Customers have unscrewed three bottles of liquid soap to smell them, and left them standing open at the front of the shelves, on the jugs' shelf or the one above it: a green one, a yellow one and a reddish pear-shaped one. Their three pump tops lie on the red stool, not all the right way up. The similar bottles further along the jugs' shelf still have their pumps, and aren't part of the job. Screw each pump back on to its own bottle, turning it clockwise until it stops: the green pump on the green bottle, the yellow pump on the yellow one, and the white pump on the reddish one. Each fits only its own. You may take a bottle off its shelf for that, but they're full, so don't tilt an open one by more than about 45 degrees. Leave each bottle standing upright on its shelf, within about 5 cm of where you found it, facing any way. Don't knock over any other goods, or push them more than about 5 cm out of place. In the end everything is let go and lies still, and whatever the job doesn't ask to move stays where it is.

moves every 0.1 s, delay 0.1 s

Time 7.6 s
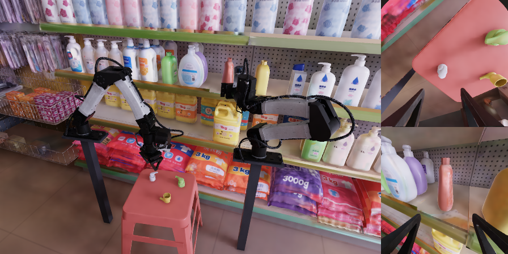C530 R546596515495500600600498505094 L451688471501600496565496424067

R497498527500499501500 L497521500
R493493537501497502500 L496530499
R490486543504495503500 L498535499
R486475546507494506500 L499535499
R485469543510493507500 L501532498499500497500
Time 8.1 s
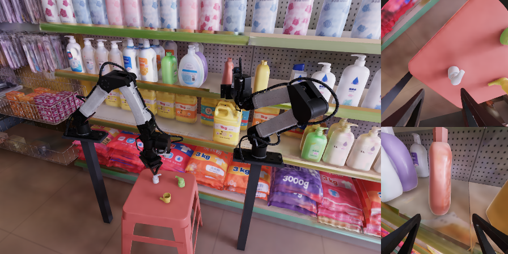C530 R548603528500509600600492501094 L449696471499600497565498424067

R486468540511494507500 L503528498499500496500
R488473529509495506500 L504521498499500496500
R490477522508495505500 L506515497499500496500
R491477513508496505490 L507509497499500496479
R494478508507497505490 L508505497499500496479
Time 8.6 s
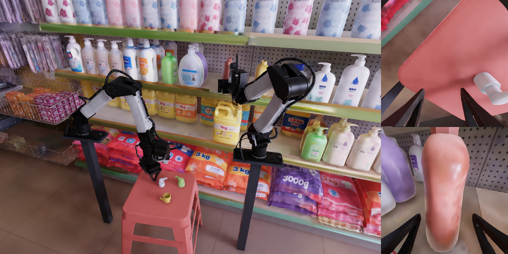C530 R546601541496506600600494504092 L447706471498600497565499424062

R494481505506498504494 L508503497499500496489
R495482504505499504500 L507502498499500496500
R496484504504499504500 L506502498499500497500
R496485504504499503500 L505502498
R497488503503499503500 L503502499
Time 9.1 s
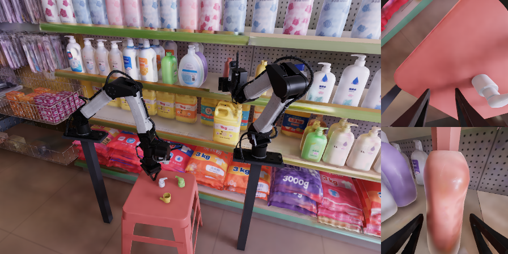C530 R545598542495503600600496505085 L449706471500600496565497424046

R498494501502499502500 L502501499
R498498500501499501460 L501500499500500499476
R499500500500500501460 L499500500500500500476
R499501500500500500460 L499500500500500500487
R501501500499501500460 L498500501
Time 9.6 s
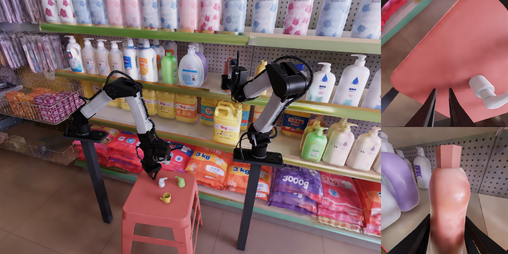C530 R544595542493500600600498507054 L450707471502600496565496424023

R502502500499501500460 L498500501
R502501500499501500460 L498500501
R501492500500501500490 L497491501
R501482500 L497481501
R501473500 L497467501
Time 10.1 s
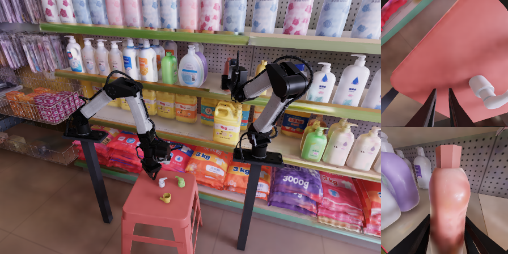C530 R544595543493501600600497507053 L449707471502600496565496424023

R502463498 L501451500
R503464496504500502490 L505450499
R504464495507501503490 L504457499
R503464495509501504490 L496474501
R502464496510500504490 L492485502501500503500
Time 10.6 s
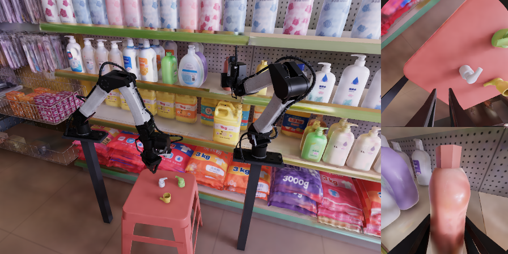C530 R544595543493509599600495507053 L451695470504600495565494424023

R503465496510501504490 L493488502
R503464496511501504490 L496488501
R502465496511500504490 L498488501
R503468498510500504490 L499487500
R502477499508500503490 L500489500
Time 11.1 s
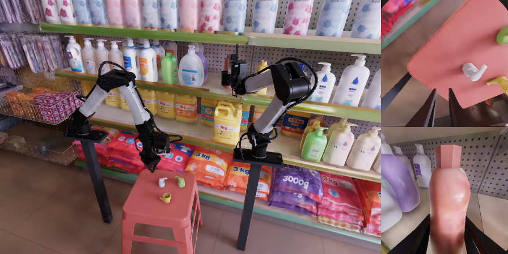C530 R544591543493506600600496507053 L449694471501600496565496424023

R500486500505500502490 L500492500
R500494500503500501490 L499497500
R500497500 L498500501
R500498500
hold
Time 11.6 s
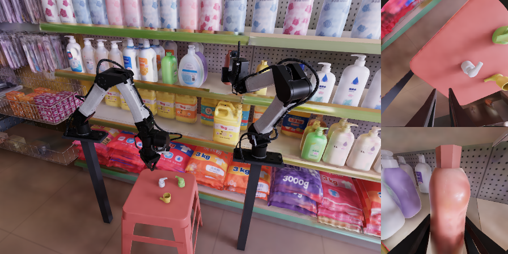C530 R544586542493501600600498507053 L449692471501600496565496424023

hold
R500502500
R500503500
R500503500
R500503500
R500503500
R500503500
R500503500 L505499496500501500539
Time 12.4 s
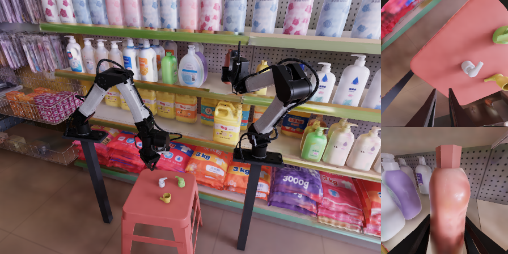C530 R544585542493500600600499507053 L449692471501600496565496424023

R500503500 L509498493500502500539
R500503500 L519496485500503500520
R500503500 L529494478500504499500
R500502500 L531496475500505500500
R500503500 L524503477501505504500
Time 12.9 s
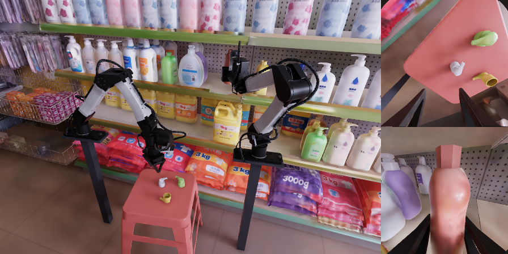C530 R544585542493500600600499507053 L457687466506600495562492422061

R500503500 L509515486502503506500
R500502500 L501523493502502507500
R500503500 L493534499502501507500
R500502500 L494541501502501506500
R500502500 L496544500501501504500
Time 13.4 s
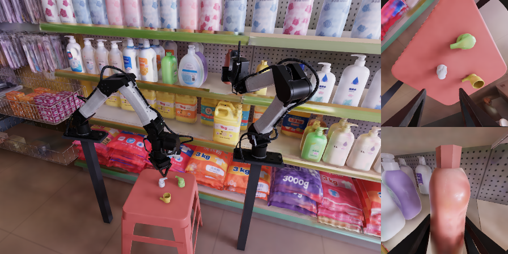C530 R544585542493500600600499507053 L463689460505600495560493420061

R500503500 L501543499
R500502500 L506538497
R500502500 L509534496
R500502500 L510527496499501497500
R500502500 L509522496
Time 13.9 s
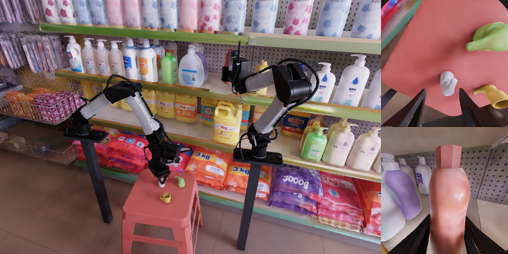C530 R544585542493500600600499507053 L460702461499600497560498420061

R500502500 L507517497499501498485
R500502500 L506515497499501498485
R500502500 L504514498499501499492
R500502500 L503514498
R500502500 L502514498
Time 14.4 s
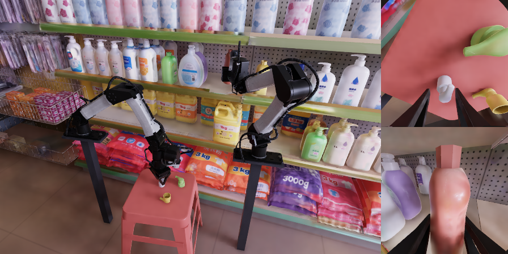C530 R544585542493500600600499507053 L462703461501600496560496420047

R500502500 L502514498
R500502500 L501512499
R500502500 L501507498
R500502500 L503501498500501499475
L503499498500500499475
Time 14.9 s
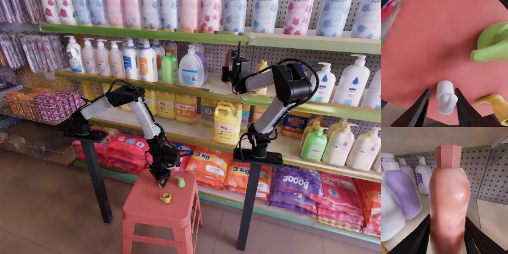C530 R544585542493500600600499507053 L462707461501600496560497420041

L501499499500500500488
L499500500500500500493
L499500500500500501493
L499500500500500501493
L499491500
L497482500
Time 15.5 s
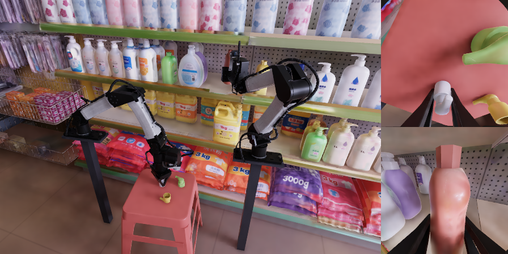C530 R544585542493500600600499507053 L463707460502600496560495420029

L496467500
L497453500
L499449500
L500452500
L495468502
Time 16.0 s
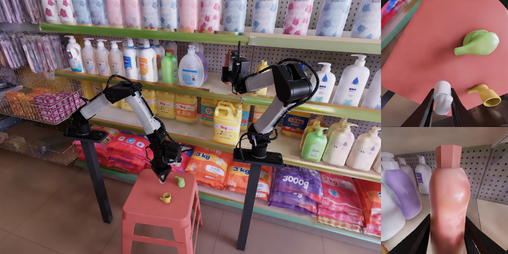C530 R544585542493500600600499507053 L464698460502600496559495420029

L490482503
L490488503
L492488503
L493488502
L494488502
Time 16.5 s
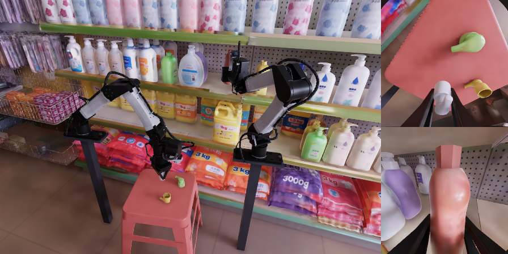C530 R544585542493500600600499507053 L463695460502600496560496420029

L496488501
L500489500
L501493500
L500498500
L498502501
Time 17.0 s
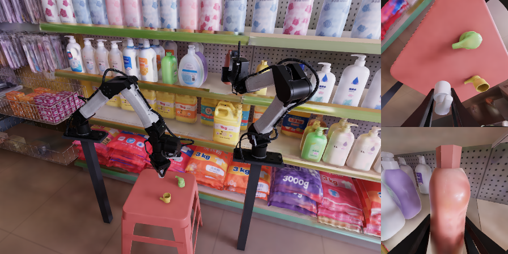C530 R544586542493500600600499507053 L463691460501600496560496420029

L498502500
L499502500
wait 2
R499500499 L500499500
R499500497 L499497501500501500490
R495501487 L497485504499504499490
R493501477 L495474506498507498490
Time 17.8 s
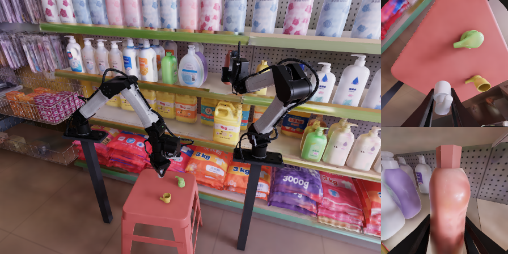C530 R544586542493501600600498507053 L462691461501600496559497419029

R488500459499501500490 L495453509496512497490
R487498449 L497438511494516495490
R488500442499504499490 L494429515493518495490
R492507441497506497490 L489427517494520495490
R493518443495508494490 L485429516495522496490
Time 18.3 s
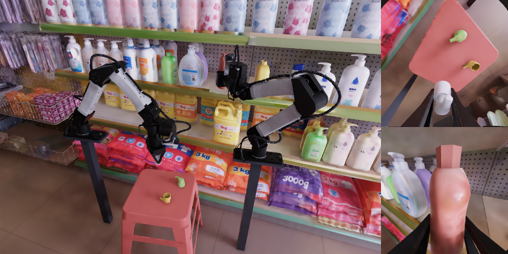C530 R534585523485499599599500515053 L459671465506599491545490411029

R495526446494509491490 L482431514495523497490
R492542456493507489490 L480433514496524497490
R491554465494506489490 L479433514496524497490
R485566474494502490490 L481432512496523496490
R478571478494499493490 L485430510496522495490
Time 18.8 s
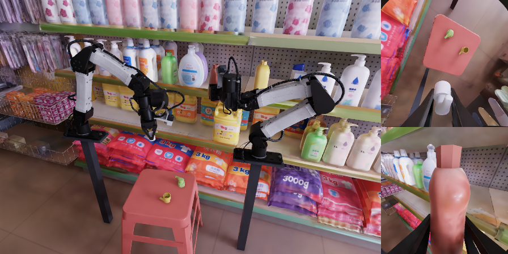C530 R523595501478504598597494522053 L453643471510598485520483403029

R468568478495496497490 L490436508496520494490
R462561476495495501490 L490444506496518494490
R457552475496495505490 L492460504497514496490
R455546475496496508490 L494470502497511497490
R450540476496497509490 L499480500497507498490
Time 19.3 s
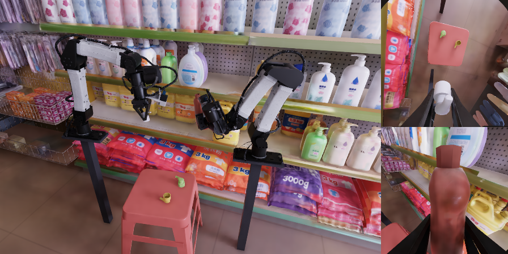C530 R507627489466517593591479537053 L448622475512597480498480402029

R443534476496497511490 L503486499497504497490
R438532475496497511490 L506488499498502496490
R438536474496496508490 L508489498498501496490
R440539474496496504490 L509489498497501496490
R441541473496495501490 L510489498497500495490
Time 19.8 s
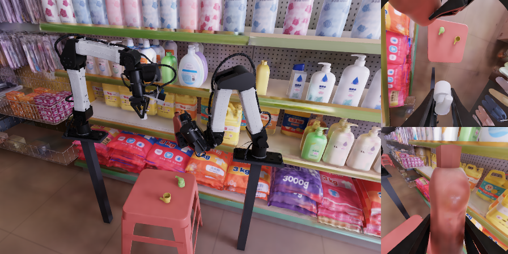C530 R482643478456520587587487547053 L446620476509597479494480402029

R445538474496495501490 L509491499498500496490
R450536475496494500490 L506496499499500497490
R463531480496495498490 L504497499
R473527485497497497490 L503499499
R485521490498498497490 L502499500
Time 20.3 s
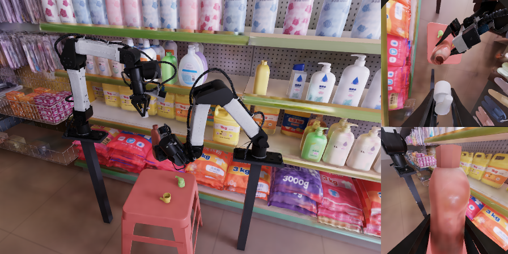C530 R458653467445522580582499557053 L447618475511597478493478403029

R492518494499499496490 L502499500
R500517497500500495490 L502499500
R503515499501501495490 L502499500
R504514500502502494490 L502500500
R504514500502502494490 L502500500
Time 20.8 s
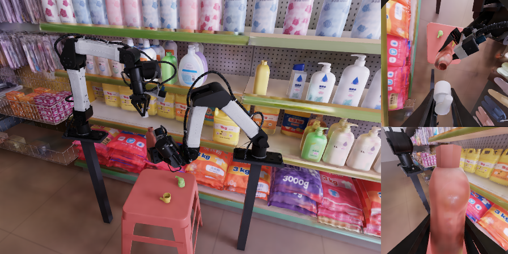C530 R453654465442523578580502560053 L447618475512597477493478403029

R504514500502502495490
R505514500502502494490
R506512501502502495490
R506508501502502496490
R504503502501503498490
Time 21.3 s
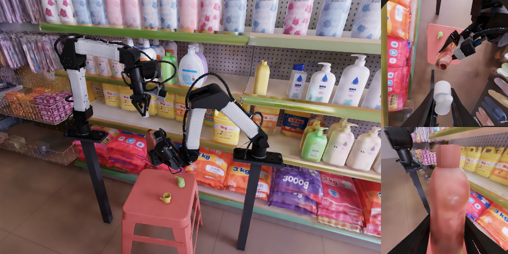C530 R454658464442524578580499560053 L448618475513597477492478403029

R503500503501503499490
R503499503
R503498503
R502498502
R501499501
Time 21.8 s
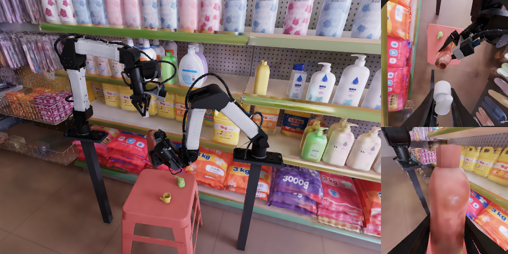C530 R454658465444525579581498559053 L448618475513597477492478403029

hold
hold
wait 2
L502505500
L505509499500501501490
L510519498
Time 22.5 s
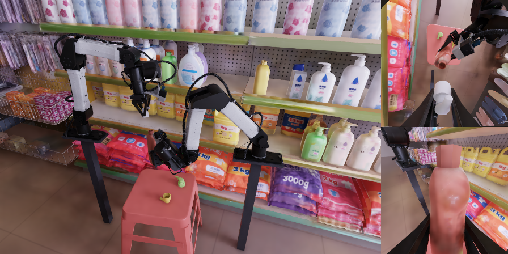C530 R454658465444524579581497558053 L448617475513596477492478403029

L514529496500503502490
L514537495500503503490
L512544495500503504490
L508539495500503504490
L506532494500502503490
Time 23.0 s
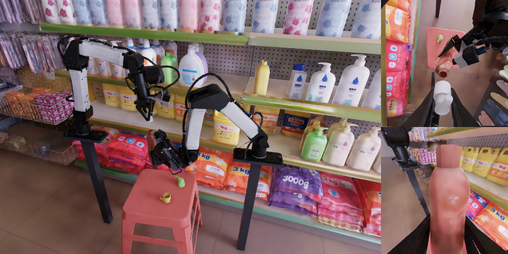C530 R454658465444524579581497558053 L453624475514596477490478403029

L504524494500502503490
L501521495500502503490
L499519496500501504490
L497518497500501505490
L496517497500501505490
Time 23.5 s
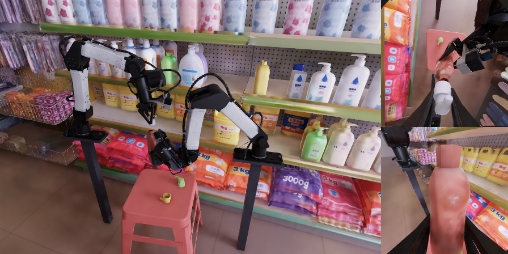C530 R454658465444524579581497558053 L455627474516596477490478403029

L496517497500501506490
L496516497500501505490
L497511497500501504490
L497506497
L498504498
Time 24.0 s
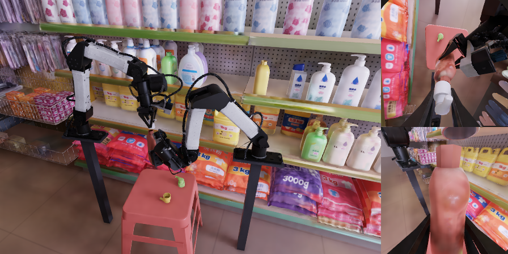C530 R454658465444524579581497558053 L454631474512597477490478403029

L498507498
L497510499
L500510498
L503510498
L504509500
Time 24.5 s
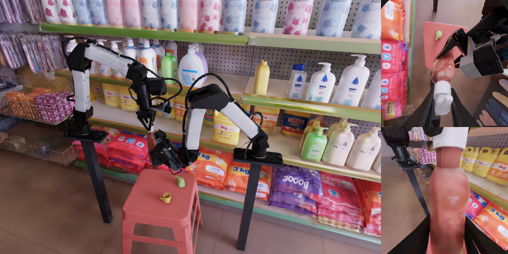C530 R454658465445525579582497558053 L453635473510597476489477403029

L505508500
L504505500
L504503501
L504501502
L503501502
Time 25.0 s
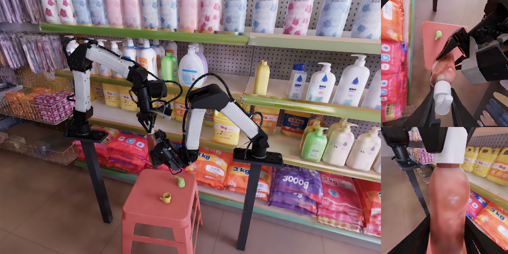C530 R454658465445525579582497558053 L453637472510597476489477403029

L503500502
L503500502
L503500502
L503500501
L503500502
L503500502
L503500501
L503499501
L503499501
L502499501
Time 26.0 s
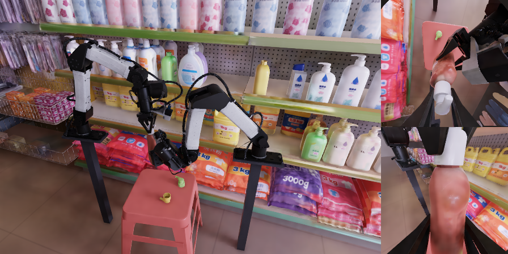C530 R455658465445525580582497558053 L453637472510597476490477403029

L502499501
L502499500
L502499500
L502499500
L502499501
L502499501
L502499500
hold
L502500500501503498508
L502500500501506498500
L502501500502512496500
L502502500503518495500
L502502500505529493500
L502502500506538491500
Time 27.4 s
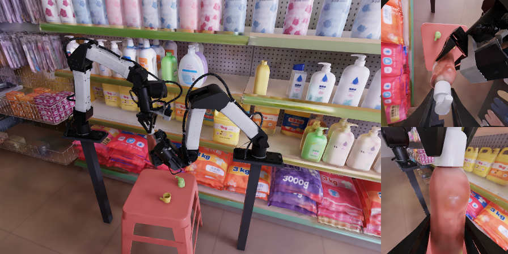C530 R454658465445524580582498558053 L453637472510597476480479404030

L502502500508548489500
L501502500509556488500
L501502500510560487500
L501501499510563487500
L501501499510562487500
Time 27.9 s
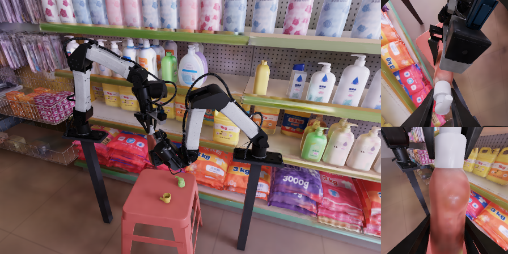C530 R454658465445524580582498557053 L454638473509597479429491430030

L500501499509560487500
L500500499508555488500
L500500499507551489500
L499500499507548490500
L499500499507546490500
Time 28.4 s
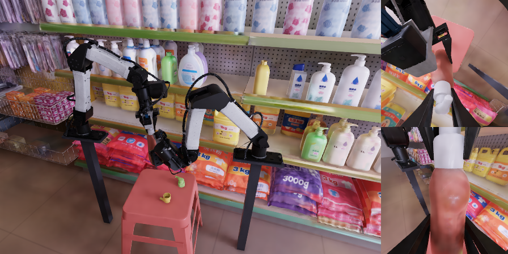C530 R455658465445524580582497557053 L455638473509598482401507486030

L499500499506542491500
L499499499506539492500
L498499500504529494500
L498499500503521495500
L498499499502514497528
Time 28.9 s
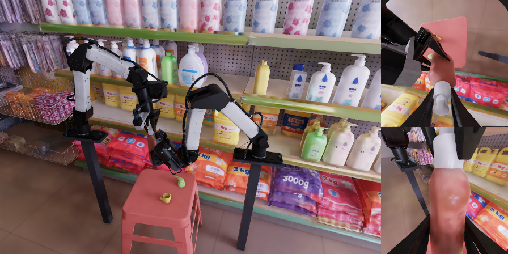C530 R455658465445524580582498557053 L455638473510598483404514525030

L498499499501511498528
L494499499500507500516
R502498502 L489501499500505503500
R502498502 L488501499499503504500
R502498502 L488501499499501504500
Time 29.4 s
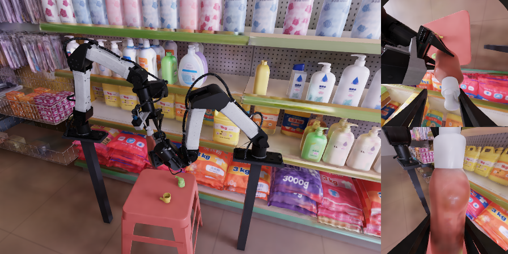C530 R454659464443525578580497559053 L458638473515598485408519535057

R502498502 L490497499499500503500
R502498502 L490494500499500503500
R502498502 L490479502
R502498502 L489465505
R502498502 L490455505
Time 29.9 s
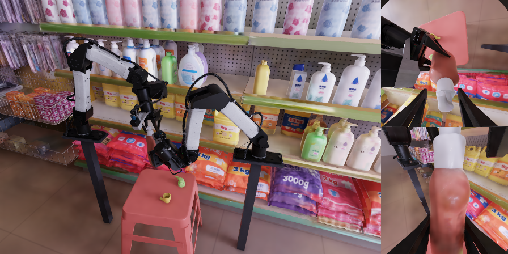C530 R454659464443525578580497559053 L456638474511598485408516536057

R502498502 L493450506
R502498502 L492463505
R502499502 L491477504498498502500
L491488502498499503500
L494490501498499502500
